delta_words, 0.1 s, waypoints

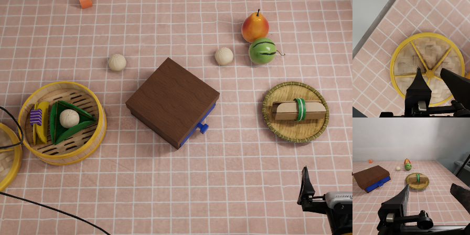R 310 755 179, 1 30 95, 100 -1 -1, 99. L -546 887 268, -22 95 24, 76 1 64, 50. Camera 941, -2 93 38, 100 2 0

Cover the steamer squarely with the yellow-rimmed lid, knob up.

R left 1 away 1 tipaway 0 open 1 L right 4 down 5 near 1 cw 1 tipright 1
